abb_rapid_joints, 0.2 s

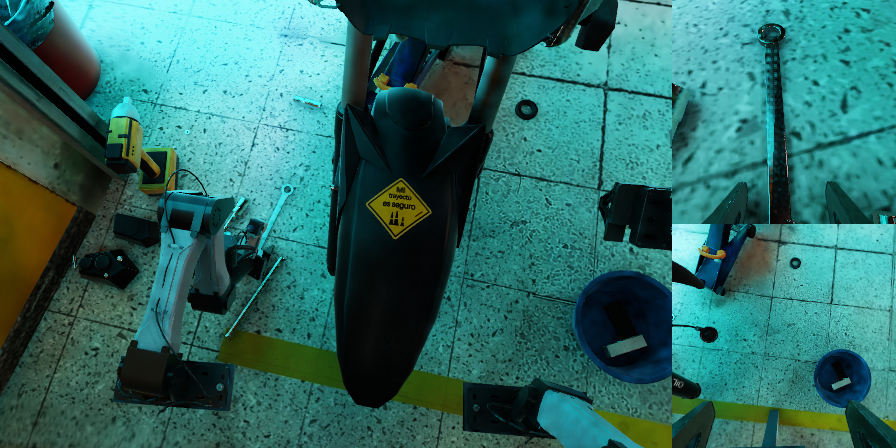R joints -14 76 99 -84 -6 -11, 272 -360 591, 49 -2 -87, -3 -100 0, 92. L joints -6 177 46 87 13 13, 328 239 15, 66 -29 -69, -40 -92 0, 56. Camera 57 -8 1165, 28 5 -96, 7 -100 -3
T_ROB_R: MoveAbsJ [-13.6,76.1,99.2,-84.0,-5.8,-10.7], vmax, fine, tool0;
T_ROB_R: g_MoveTo 92.2;
T_ROB_L: MoveAbsJ [-5.7,177.4,45.7,86.7,13.1,12.6], vmax, fine, tool0;
T_ROB_L: g_MoveTo 56.0;

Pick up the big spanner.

T_ROB_L: MoveAbsJ [-5.7,178.1,46.2,86.9,12.8,12.5], vmax, fine, tool0;
T_ROB_L: g_MoveTo 54.9;
